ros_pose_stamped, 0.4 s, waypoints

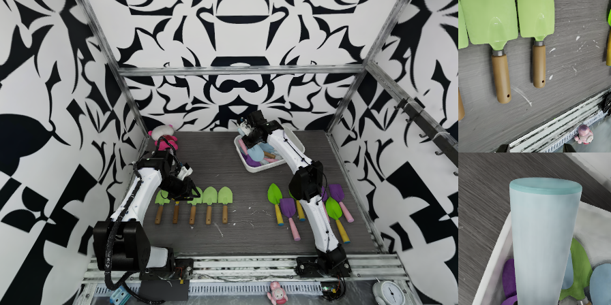R 548 -39 145, 50 24 -83, 61 -78 14, 19. L 231 201 168, -1 -58 -81, -1 -81 58, 37. Camera -120 64 884, 63 -1 -78, -1 -100 0
right_pose: {position: {x: 0.5479, y: -0.0387, z: 0.1447}, orientation: {x: -0.899, y: -0.328, z: -0.288, w: 0.030}}
right_gripper: {position: 0.0191}
left_pose: {position: {x: 0.2305, y: 0.2011, z: 0.1682}, orientation: {x: 0.952, y: -0.006, z: -0.003, w: 0.306}}
left_gripper: {position: 0.0373}

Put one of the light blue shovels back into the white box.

right_pose: {position: {x: 0.5473, y: -0.0378, z: 0.1631}, orientation: {x: -0.894, y: -0.328, z: -0.304, w: 0.031}}
right_gripper: {position: 0.0000}
left_pose: {position: {x: 0.2358, y: 0.1789, z: 0.1729}, orientation: {x: 0.942, y: 0.000, z: -0.005, w: 0.337}}
left_gripper: {position: 0.0376}
